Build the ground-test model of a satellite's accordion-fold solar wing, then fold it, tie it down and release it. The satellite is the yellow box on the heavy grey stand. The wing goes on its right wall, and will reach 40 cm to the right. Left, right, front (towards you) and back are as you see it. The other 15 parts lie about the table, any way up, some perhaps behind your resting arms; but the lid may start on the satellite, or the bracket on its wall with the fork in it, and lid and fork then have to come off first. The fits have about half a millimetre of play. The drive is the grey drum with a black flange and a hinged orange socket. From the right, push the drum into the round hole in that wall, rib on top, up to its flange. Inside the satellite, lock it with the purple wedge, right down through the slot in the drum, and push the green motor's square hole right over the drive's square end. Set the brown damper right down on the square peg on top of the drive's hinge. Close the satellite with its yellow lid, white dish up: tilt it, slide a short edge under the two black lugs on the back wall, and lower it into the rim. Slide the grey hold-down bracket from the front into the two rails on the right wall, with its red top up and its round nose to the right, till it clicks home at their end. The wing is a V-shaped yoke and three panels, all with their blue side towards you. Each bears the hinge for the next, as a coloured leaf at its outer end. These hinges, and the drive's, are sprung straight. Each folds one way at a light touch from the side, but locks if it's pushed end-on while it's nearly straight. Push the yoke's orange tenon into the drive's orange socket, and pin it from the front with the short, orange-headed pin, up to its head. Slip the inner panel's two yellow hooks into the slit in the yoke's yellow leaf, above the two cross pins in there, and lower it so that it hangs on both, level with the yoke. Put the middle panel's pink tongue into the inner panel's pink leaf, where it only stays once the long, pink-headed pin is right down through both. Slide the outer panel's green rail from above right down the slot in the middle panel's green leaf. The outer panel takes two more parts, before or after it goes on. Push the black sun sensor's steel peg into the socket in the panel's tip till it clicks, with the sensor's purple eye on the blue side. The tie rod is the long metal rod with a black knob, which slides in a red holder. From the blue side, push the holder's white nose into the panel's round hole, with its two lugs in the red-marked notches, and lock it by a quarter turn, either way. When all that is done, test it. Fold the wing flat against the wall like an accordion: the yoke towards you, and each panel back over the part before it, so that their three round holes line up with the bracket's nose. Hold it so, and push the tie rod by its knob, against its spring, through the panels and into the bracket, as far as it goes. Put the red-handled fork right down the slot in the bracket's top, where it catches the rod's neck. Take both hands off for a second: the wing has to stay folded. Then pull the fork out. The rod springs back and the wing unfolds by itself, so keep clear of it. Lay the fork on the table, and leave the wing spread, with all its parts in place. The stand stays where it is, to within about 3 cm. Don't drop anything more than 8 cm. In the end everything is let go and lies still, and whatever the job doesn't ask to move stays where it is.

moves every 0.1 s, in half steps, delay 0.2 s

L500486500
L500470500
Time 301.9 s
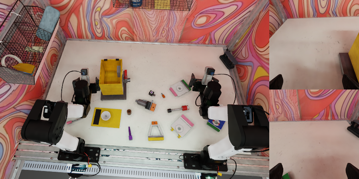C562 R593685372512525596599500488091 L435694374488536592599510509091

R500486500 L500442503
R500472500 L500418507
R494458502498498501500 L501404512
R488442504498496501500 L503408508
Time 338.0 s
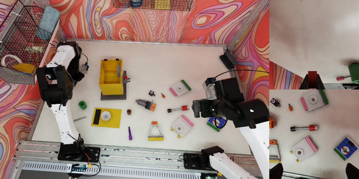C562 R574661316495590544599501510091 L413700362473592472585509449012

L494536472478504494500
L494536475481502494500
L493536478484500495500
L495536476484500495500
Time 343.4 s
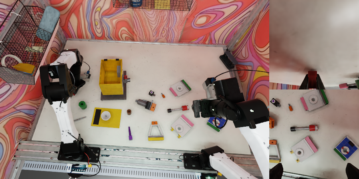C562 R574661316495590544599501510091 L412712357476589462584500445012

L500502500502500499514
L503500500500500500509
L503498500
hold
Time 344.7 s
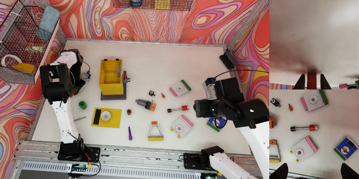C562 R574661316495590544599501510069 L412712358476590463584500445024

R450512544494472502500 L523418501510496503500
R439510555495466504500 L524402492515492504500
R439504555499466506500 L523392488521490505500
R438502553503466508500 L524382482529488506500
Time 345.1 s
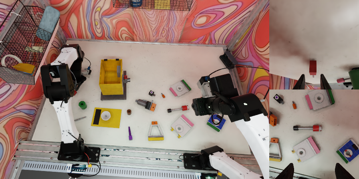C562 R570664319491592538598502518061 L414705360475590465584502446024

R434500551504466509500 L522384476534488505500
R431506551503464508500 L523390468535488504500
R448502538502474506500 L516424471524490502500
R447504536502474506500 L516434468524488502500
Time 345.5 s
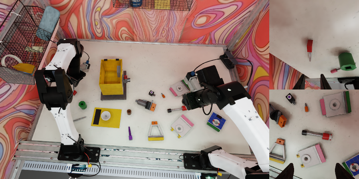C562 R561668326484593532594505534060 L418690359474594476586511450024

R443508537502472506500 L518436464526488501500
R432516543500466507500 L522424456530486500500
R424526541499464508500 L535418467539488499500
R419528542500462510500 L543426474539490496500
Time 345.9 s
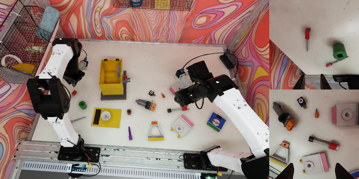C562 R553671331479594527589507545060 L420680353474595484588517456024

R421524538501464512500 L546444478534492495500
R420526537501464512500 L553464491533494491500
R419530532501464512500 L561474502536496488500
R419532528501464512500 L566478509539498486500
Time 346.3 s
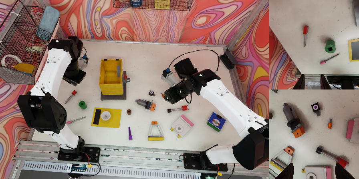C562 R543678337472594519580512559060 L427670348475597499589523461024

R418538523498464511500 L569474516541500482500
R419540522499462513500 L570472518543500478500
R420542519499464513500 L570472518543500478500
R421546514499464513500 L577470513543500474500
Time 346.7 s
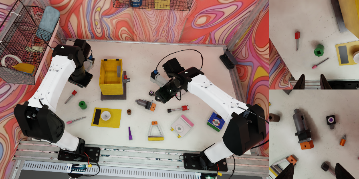C562 R531685340467594511568516571060 L437668346481597511590522462024

R420548509498466514500 L583466511545502470500
R432538508499472513500 L571466512541500472500
R443538507500478510500 L576462509541502468500
R453536507500484510500 L578460507539502466500
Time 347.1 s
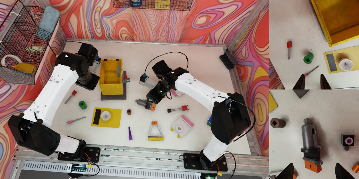C562 R521694341462592503555520581060 L448667345491596526591519463024

R462530506500490507500 L570464508536502468500
R474518505500492507500 L562462507533502468500
R482506503501496504500 L554462510530500470500
R488502501499496506500 L550464508529502471500
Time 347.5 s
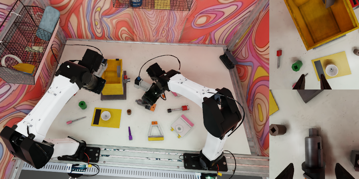C562 R515700342460592500550522584060 L458664342503593537591512462024

R492504499 L548464507525502474500
R492504496 L534468509522500479500
R493504498 L529468513520500480500
R495506496 L526470511519500481500
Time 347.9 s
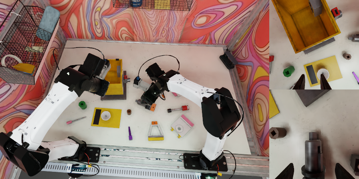C562 R514700343458591501549521585060 L464663341512589543592507461024

R495506496 L528470507519502481500
R495506496 L529466506521502482500
R495506496 L529466506521502482500
R495506496 L527468510520502483500
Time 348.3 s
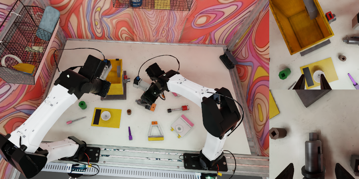C562 R514700343458591501549521585060 L467662340516588545592504461024

R495506496 L521470512518500484500
R496504498 L516472515517500485500
L513472515516500488500
L512472513516500488500
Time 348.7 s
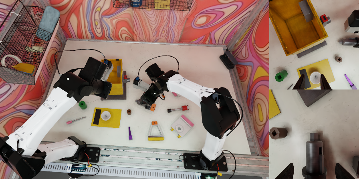C562 R513701342458591500548523585060 L469661339519586547592501460024

L512472513514500489500
L511472514514500489500
L511472514514500489500
L511472514514500489500
L511472514514500489500
L511472514516500491500
L511472514516500491500
L509476513514500492500
L508478511511500492500
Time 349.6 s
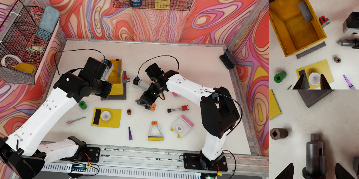C562 R513701342457590499547523585060 L469661339521585548592500460024

L507480510511500492500
L507480510511500492500
L507480510512500493500
L507482510511500494500
L507484510511500494500
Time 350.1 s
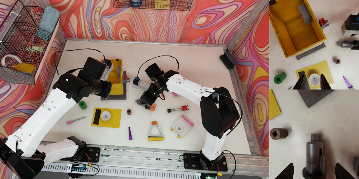C562 R513701342457590499547523585060 L470660340521585549592500460024

L507484510510500493500
L507484510510500493500
L507484510510500493500
L507484510511500494500
L507484510511500494500
L506486508508500494500
L505488506506500495500
L505488506506500495500
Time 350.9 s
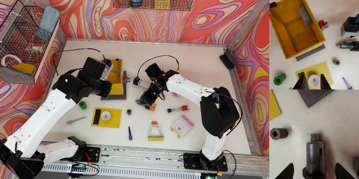C562 R513701342457590499547523585060 L470659340522583550592500460024

L505488506505500496500
L505490506505500496500
L505488506506500495500
L505488506508500497500
L505488506506500498500
L504490505506500498500
L504490505505500496500
L504490505505500496500
L505490506505500496500
R497512500 L504490505506500498500
R494522499502500499500 L502490506506500498500
R489532498 L502490506506500498500
R487536499 L504490505505500496500
R493534500 L505490506505500496500
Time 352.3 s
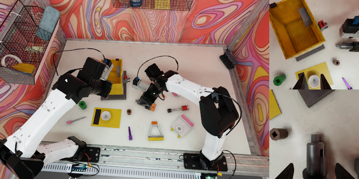C562 R512702342457590499547523585060 L470659340523583550591500460024

R498534501 L504490505505500496500
R500532500 L502490506506500498500
R502530499 L502490506506500498500
R502530499 L503488508506500498500
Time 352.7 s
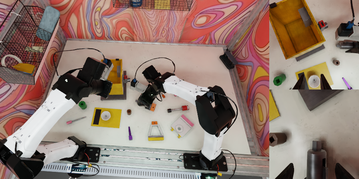C562 R510705342457590499545522586060 L470659340523583550591500460024

R502530499499504496500 L505490506505500496500
R502528499499504496500 L504490505505500496500
R503528498499506496500 L504490505506500498500
R504522499500506497500 L502490506506500498500
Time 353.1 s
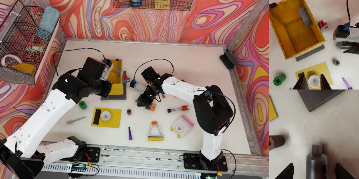C562 R509707342457590499545523587060 L470659340523583550591500460024

R507518500500506497500 L502490506505500496500
R510516500499506496500 L504490505505500496500
R510516500499506496500 L504490505506500498500
R510516500499506496500 L504490505506500498500
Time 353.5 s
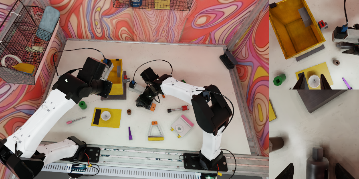C562 R508708342456590499545523587060 L470659340523583550591500460024

R510516500499504496500 L502490506506500498500
R512516499499504496500 L504490505505500496500
R509516498499504496500 L505490506505500496500
R509514498499504496500 L505490506505500496500
R510514500499504496500 L502490506506500498500
R510514500499504496500 L502490506506500498500
R510514500 L502490506506500498500
R510512500 L504490505506500498500
R510512500 L504490505505500496500
R510512500500504497500 L504490505505500496500
R509512498 L504490505505500496500
R510512500500504497500 L502490506506500498500
R510512500500504497500 L502490506506500498500
R509512498499504496500 L502490506505500496500
R509512498499504496500 L504490505505500496500
R510512500500504497500 L504490505505500496500
R510512500 L504490505506500498500
R509512498499504496500 L502490506506500498500
R509512498499504496500 L504490505506500498500
R510512500499504496500 L504490505505500496500
R510512500 L504490505
R510512500 L504490505
R510512500499504496500 L504490505
R509512498499504496500 L502490506
R509512498 L501492504
R509510498 L502492503
R508510497 L502492503
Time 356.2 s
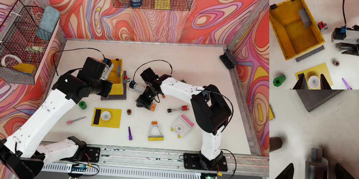C562 R508709342457590499545522586060 L470659341523583551591499460024

R508510497 L502494503
R508510497 L502494503
R508510497 L502494503
R508510497 L501494502
R506506498 L501494502
L501494502
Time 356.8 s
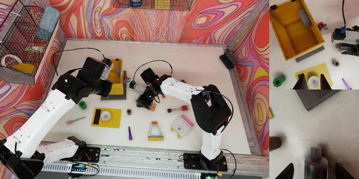C562 R508709342458591499546522586060 L470659341523583551591499460024

L501494502
L502494503
L502496503
L501498502
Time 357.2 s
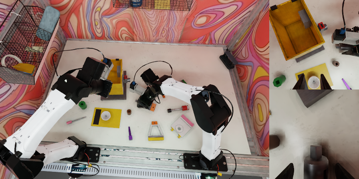C562 R509710342458591499547522586060 L470658341523582552591499460024

hold
R500500500501502502460
R500500500501500502460
R500498500501500502460
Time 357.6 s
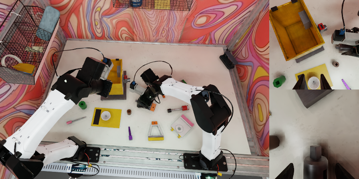C562 R509710342458591499547522586051 L470658341524582552591499460024

R500498500501500502470
R500498500501500502470
R500498500501500502470
hold
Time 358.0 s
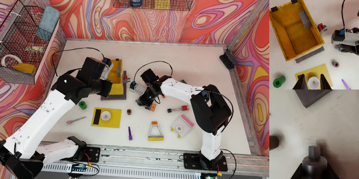C562 R509710342458591500547522585031 L471658341524582552591499460024

hold
hold
hold
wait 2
R499490498502498499490
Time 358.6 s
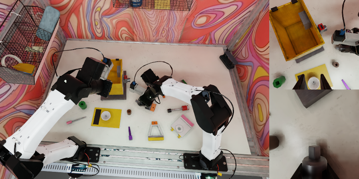C562 R509710342458591500547522585031 L471658341524582552592499460024

R500482500503496498490
R500480500510494497490
R500476500516492495490
R500472497524488492490
R499468498528486491490
R497468502534484492490
R494464509538484494490
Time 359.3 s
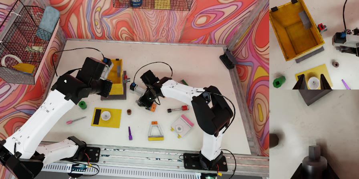C562 R510710341461592503546517587031 L471658341524582552592499460024

R492464513541484495490
R491462514541484495490
R487464517542484496490
R486464518542484496490
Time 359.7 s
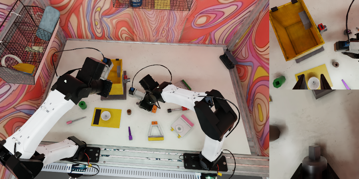C562 R510710339465593512540503592031 L471658341524582552592499460024

R487466519543484498490
R485468521543484498490
R487470522542484496490
R484472522542484496490
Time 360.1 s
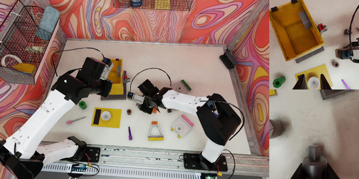C562 R510710338467592523532488594031 L471658341524582552591499460024

R485474523538486497490
R487476522536488498490
R488478521530492500490
R489480518527494500490
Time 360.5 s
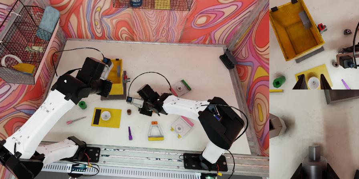C562 R509710337468589533524474594031 L471658341524582552591499460024

R490486517520496500490
R490492517517496500490
R492492516513498501490
R494492512510498500490
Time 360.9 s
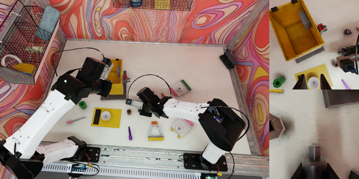C562 R509710338467586540521466592031 L471658341524582552591499460024

R494492509507498500490
R494492509506498498490
R496492508
R496492508
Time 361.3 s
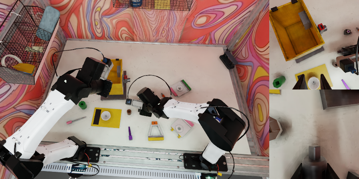C562 R509709339467585542521463591031 L471658341524582552591499460024

R496492508
R496492508
R496492508
R493492508
R494492505
R494494505
R492494506
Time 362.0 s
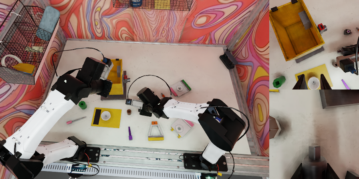C562 R509709339467584543520462590031 L471658341524582552591499460024

R492494506
R492496506
R491500504500502500490
R491500504
R492502506
R492502506
R492502506
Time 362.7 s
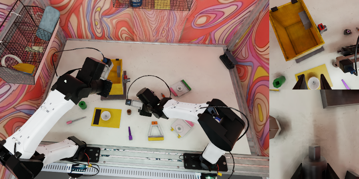C562 R509710339468584543519461590031 L471658341524582552591499460024

R492502506
R492502506
R492502503
R496502501
hold
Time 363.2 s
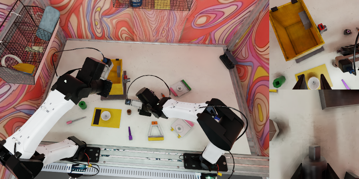C562 R508710340469584544519461590031 L471658341524582552591499460024

R497502500500502500516
R497502500499502498516
R499502498499502498514
R501504494
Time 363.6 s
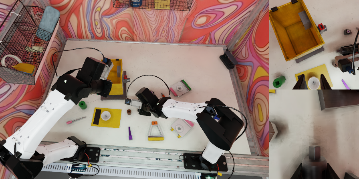C562 R508709340469584544520460590039 L471658341524582552591499460024

R504504492
R504506492
R504506492
R503506490
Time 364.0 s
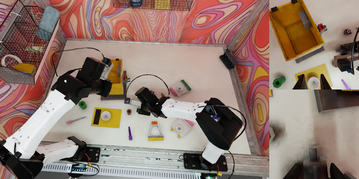C562 R508709341469584545520460589046 L471658341524582552591499460024

R503504490
R504504492
R504504492
R503506490
R504506492
R504504492
R503504490
R504504492
R504506492
R503506490
R504504492
R507496485494498499500
R508486477494498502500
R514472472
R521458465
R528438457497500500500
R532428452
R528450460
R526476471
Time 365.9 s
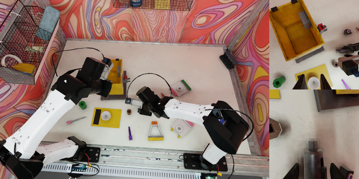C562 R509703338468584544520460590046 L471658341524582552591499460024

R523498481494502495500
R520502483495502496500
R517500485
R513498488
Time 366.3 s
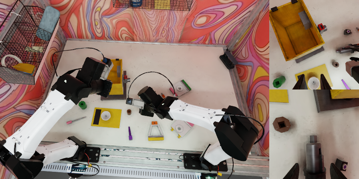C562 R510699335468584544520461590046 L471658341524582552591499460024

R513498488
R514496489
R514496489
R513496488
R512496489
R513496491
R512496489
R512496489
R513496491
R521492495490500503512
R529488499480498507512
R534478499469496515507
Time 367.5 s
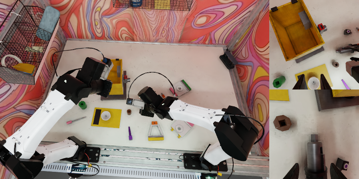C562 R510699335468584543520462590048 L471658341524582552591499460024

R537462503462496523500
R529444496459492532500
R525436487458490538500
R523428478459490542500
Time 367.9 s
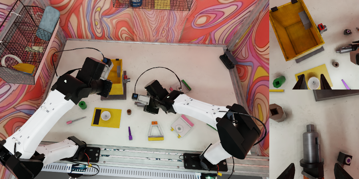C562 R517699338464588532525476594058 L471658341524582552591499460024

R523422473460490544500
R523418473464490549500
R521416475465490551500
R522458479469492553500
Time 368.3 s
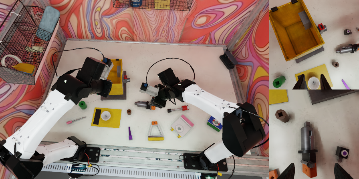C562 R522692340449585516529500596058 L471658341524582552591499460024

R519496486472494556500
R514534482477494549500
R509556478481494541500
R500546480489492536500
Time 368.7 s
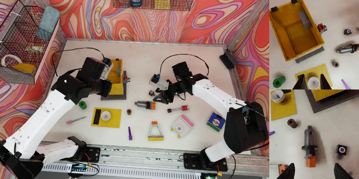C562 R527688341431572507529519594058 L471658341524582552591499460024

R497524490497494532500
R496506495502496526500
R491504492503496520500
R486504488500496517500
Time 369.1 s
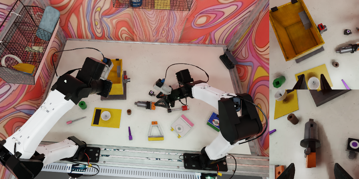C562 R529699340422563501526531591058 L471658341524582552591499460024

R487508485498496514500
R488510484495496514500
R488508484494498512500
R487508482494498512500
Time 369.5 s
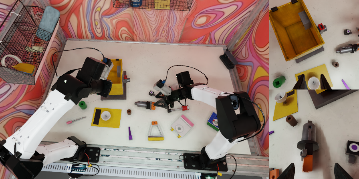C562 R528701341419559502524530592058 L471658341524582552591499460024

R485508479493498510500
R487504479494496509500
R490500480493496508500
R496496481493496508500
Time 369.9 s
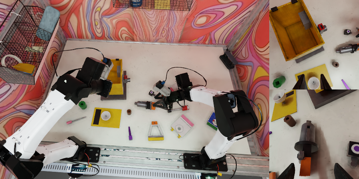C562 R527703341418557502524531592058 L471658341524582552591499460024

R497494480493496508500
R496494478493496508500
R497494480495496506500
R497496480494498505500
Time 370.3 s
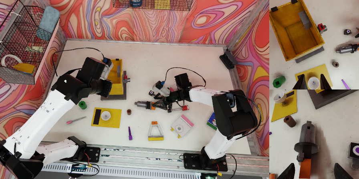C562 R526703341418557502524531592058 L471658341524582552591499460024

R497496480494498505500
R497496480494498505500
R497496480494496505500
R497496480494496505500
R499494481495496506500
